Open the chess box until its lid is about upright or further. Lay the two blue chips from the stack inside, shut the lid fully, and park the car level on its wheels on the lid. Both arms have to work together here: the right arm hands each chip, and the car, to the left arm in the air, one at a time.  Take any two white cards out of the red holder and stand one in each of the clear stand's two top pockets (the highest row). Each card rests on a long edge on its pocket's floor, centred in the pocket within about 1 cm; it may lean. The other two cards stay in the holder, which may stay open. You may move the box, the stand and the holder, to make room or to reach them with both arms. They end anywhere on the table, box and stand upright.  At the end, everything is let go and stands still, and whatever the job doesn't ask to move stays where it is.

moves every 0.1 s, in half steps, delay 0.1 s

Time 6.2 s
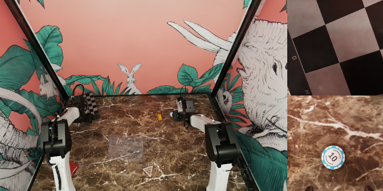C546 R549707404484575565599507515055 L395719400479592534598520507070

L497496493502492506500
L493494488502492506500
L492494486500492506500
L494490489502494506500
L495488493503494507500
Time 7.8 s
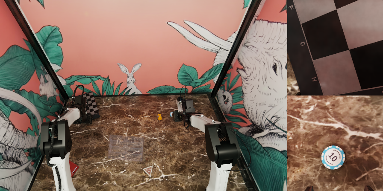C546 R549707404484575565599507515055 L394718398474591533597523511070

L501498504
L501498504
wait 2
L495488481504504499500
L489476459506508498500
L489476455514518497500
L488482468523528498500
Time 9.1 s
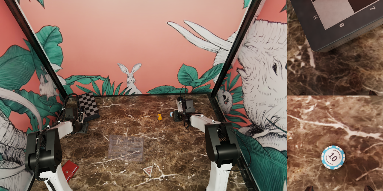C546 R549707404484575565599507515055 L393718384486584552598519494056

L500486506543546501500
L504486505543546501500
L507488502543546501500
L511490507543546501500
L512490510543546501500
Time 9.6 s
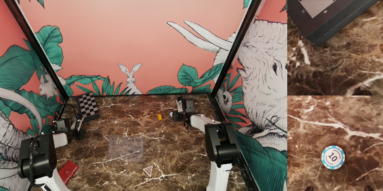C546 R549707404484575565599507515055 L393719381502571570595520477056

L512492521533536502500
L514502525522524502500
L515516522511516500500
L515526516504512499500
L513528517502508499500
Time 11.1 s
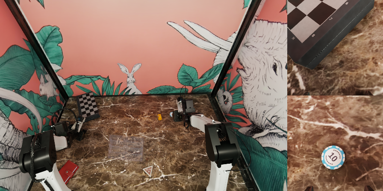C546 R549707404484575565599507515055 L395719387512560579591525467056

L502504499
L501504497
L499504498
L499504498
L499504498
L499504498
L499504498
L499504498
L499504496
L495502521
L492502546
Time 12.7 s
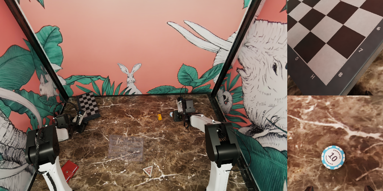C546 R549707404484575565599507515055 L392719403514559579590526465056

L500508517497496499494
L501508515501496502494
L499512515501496502504
L499510515503496507500
L499510515505494513500
L501510515506496517500
L501510515510496522500
L501508515512496525500
L501508515512496532500
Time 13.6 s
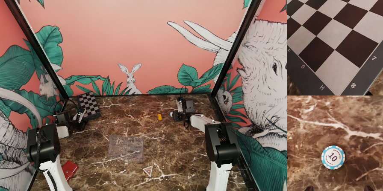C546 R549707404484575565599507515055 L392719403515560579590525465055

L501506515512496536500
L501506515513496540500
L501504515513496544500
L501504515513496546500
L501504515511498547500
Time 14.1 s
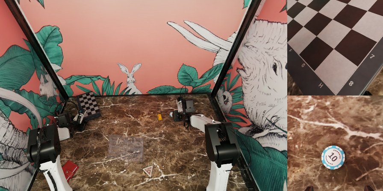C546 R549707404484575565599507515055 L392718403510557582589531467054

L499504515512498549500
L499504515513498551500
L499502515514500553500
L499502515512500553500
L500502517512500553500
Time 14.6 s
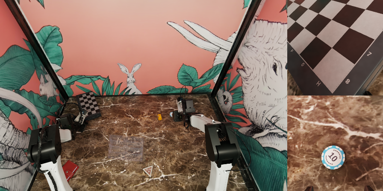C546 R549707404484575565599507515055 L393718403504553584586541469054

L499502515512498553507
L499502515512498555500
L499502515512498555500
L500504517512498553500
L499504515511498551500
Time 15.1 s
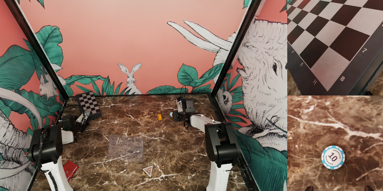C546 R549707404484575565599507515055 L393717403498549587580553472056

L499504515511498551500
L499502513509498546514
L495498510507498540500
L493500505503496531496
L500500500500500500488
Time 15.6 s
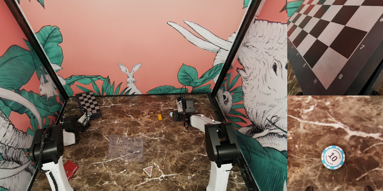C546 R549707404484575565599507515055 L393715403494545589571565473064

L500500500500500500493
hold
hold
hold
L496498501501500502514
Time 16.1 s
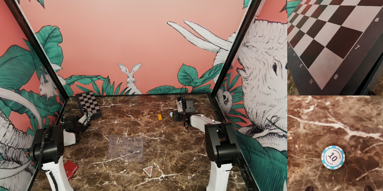C546 R549707404484575565599507515055 L394715403493545589572564473061

L498498501501500502506
hold
L504506499
hold
hold
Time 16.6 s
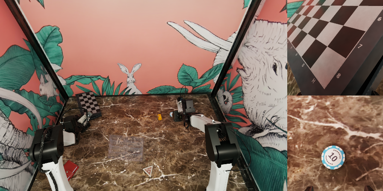C546 R549707404484575565599507515055 L393715403493544589571565473067

hold
L496500491
L493498481
L491498476
L490498469
L492496467
L490496463
L488494464
L486494464
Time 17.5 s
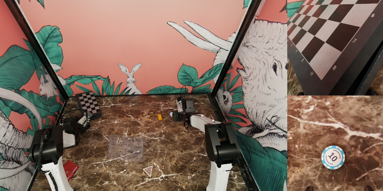C546 R549707404484575565599507515055 L393715400493544590570566473067

L487494471
L489492476
L490492480
L490494480
L490492480
L490494480
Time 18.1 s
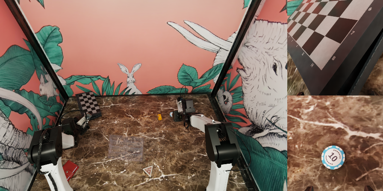C546 R549707404484575565599507515055 L392715398494544589570565473067

L492494486
L495492493
L500492500
L501492502
L501492502
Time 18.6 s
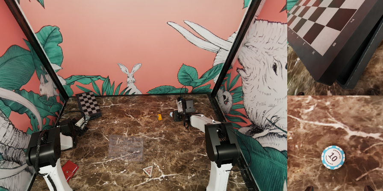C546 R549707404484575565599507515055 L391715396493546589571564472067

L501492504
L501492504
L501492504
L501494504
L500494504
L500494504
L499494503
L503492503508492486489
L505490502512486474489
L507488502516480462494
L510486503517476455500
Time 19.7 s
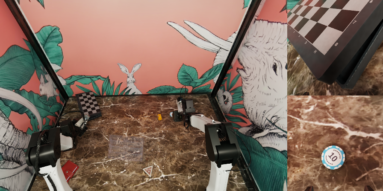C546 R549707404484575565599507515055 L392714395493544589577559477056

L508486503520474452500
L508488503519472450500
L510490505519472450500
L510494505519470450500
L508498503518470451500
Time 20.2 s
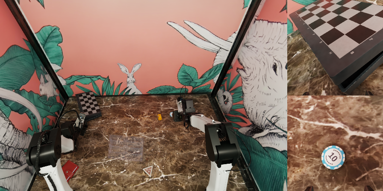C546 R549707404484575565599507515055 L393711395492536593593537494056

L505502502517470449500
L504508499514470448500
L504512499514468448500
L505516496514468448500
L506516498514468448500
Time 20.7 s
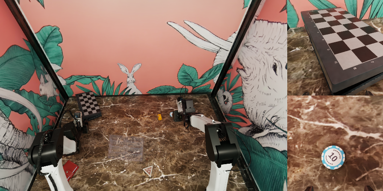C546 R549707404484575565599507515055 L396708396487529595599508511056

L503514497514468448500
L501512497515468449500
L500512496515468449500
L500516494515468449500
L500518494512468448500
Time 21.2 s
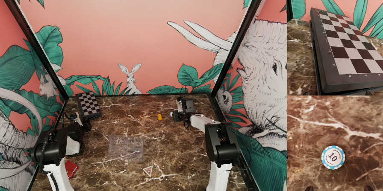C546 R549707404484575565599507515055 L398707396481525595594477525056

L500518494512468448500
L500516494514468448500
L500516494515468449500
L499516492515468449500
L499518492513468450500
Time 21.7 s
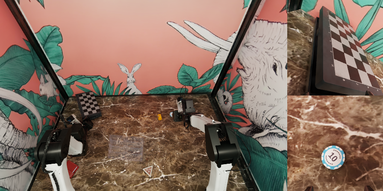C546 R549707404484575565599507515055 L399705396473522594578448535056

L498520490512468448500
L498518490512468448500
L498518490512468448500
L499516492511468451500
L499514492511468451500
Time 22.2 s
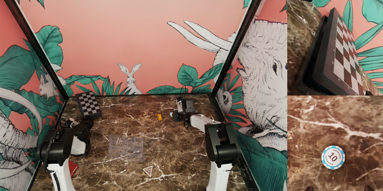C546 R549707404484575565599507515055 L401706395466523591553424539056

L499508492513468450500
L500500494515466449500
L499494496516466451500
L499492498516466451500
L499494498516466451500
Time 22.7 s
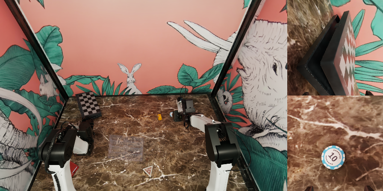C546 R549707404484575565599507515055 L403706394460527588522410538056

L497500499512474463500
L496502500507480478500
L494504500502486489500
L494502500500490496500
L497500503499492498500
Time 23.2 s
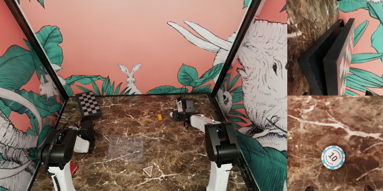C546 R549707404484575565599507515055 L403706393457530585505407535056

L497498503500494500500
hold
hold
hold
hold
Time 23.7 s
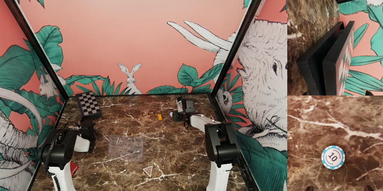C546 R549707404484575565599507515055 L402705393455530584503406535056

hold
hold
L498504505500500500495
L493508511500500500495
L491512516
L487522518
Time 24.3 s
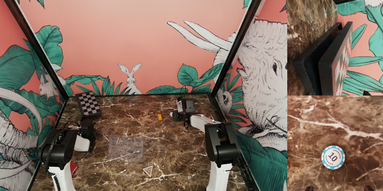C546 R549707404484575565599507515055 L402703395454528584503406533052

L484530521
L480532525494502500500
L472528534
L470530539494502500500
L484518530484508515488
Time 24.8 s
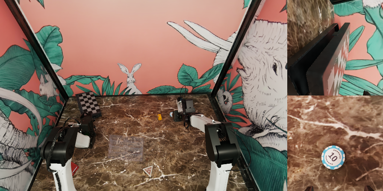C546 R549707404484575565599507515055 L399704402453527584502405531052

L501504519475512529488
L513484517473518540493
L519466521475520546500
L523452521476520550494
L531440525479522551494
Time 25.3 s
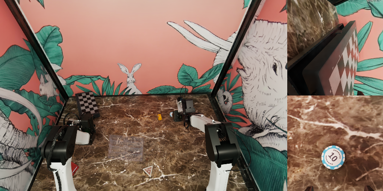C546 R549707404484575565599507515055 L399706403452533581523415548038

L534434528481522552500
L531432527481520552500
L529450519476516554500
L529466515470514556500
L531474514469514554500
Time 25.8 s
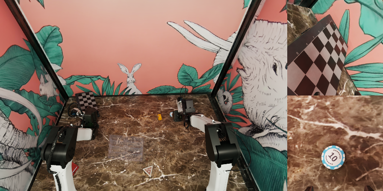C546 R549707404484575565599507515055 L407695409454528584552432551035

L531474514469514554500
L530476516469514554500
L530478516470514556500
L532484518470514556500
L534494517470514556500
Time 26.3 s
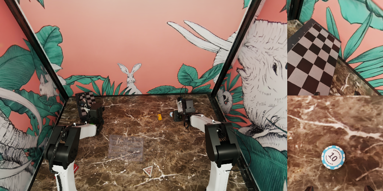C546 R549707404484575565599507515055 L414689412453526584574459554035

L532506518467514555500
L532518518466514556500
L533532520464514557500
L533538520464514557500
L533538520464514557500
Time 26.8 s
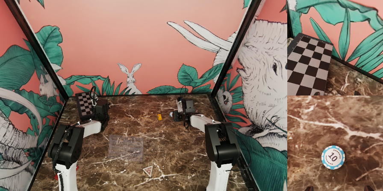C546 R549707404484575565599507515055 L422686416454524585587492549035

L533532520464514557500
L524528512473508542521
L515528505480506527521
L506530500487502516512
L504532500489500511500
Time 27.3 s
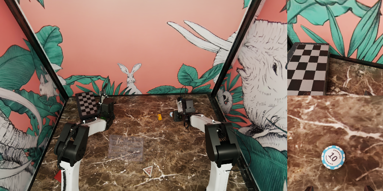C546 R549707404484575565599507515055 L427687418454524585589516544055

L513528484492500507500
L521528471493500505500
L524528461493500505500
L512522465495500504500
L506502470
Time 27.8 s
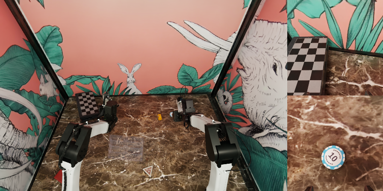C546 R549707404484575565599507515055 L432693414454528584588522542056

L501486474
L502480476506498498500
L507482478507498497500
L505488479506498498500
L504492477
